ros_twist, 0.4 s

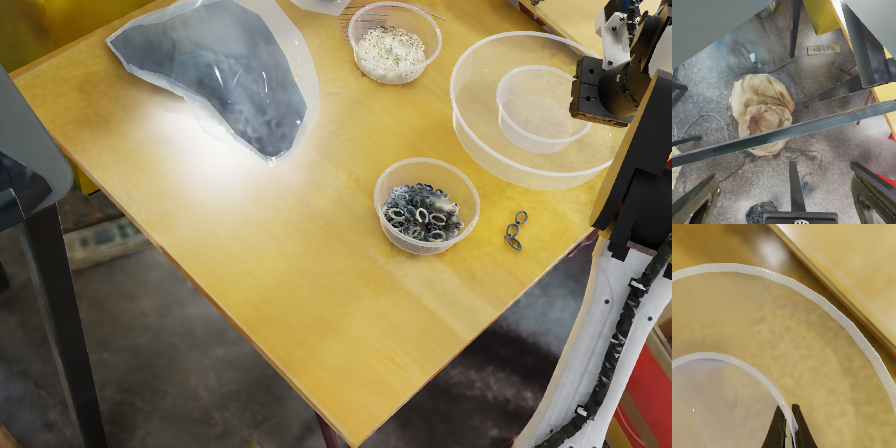R 463 -525 31, 50 0 -87, -31 -93 -18, 7. L 270 244 312, 46 1 -89, 2 -100 -1, 93. Camera -107 74 835, 50 -27 -83, -32 -94 11

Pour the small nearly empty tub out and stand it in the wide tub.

right_twist: {linear: {x: 0.001, y: -0.001, z: 0.002}, angular: {x: 0.02, y: 0.01, z: 0.00}}
right_gripper: {position: 0.027}
left_twist: {linear: {x: 0.000, y: 0.000, z: 0.000}, angular: {x: 0.00, y: 0.00, z: 0.00}}
left_gripper: {position: 0.093}
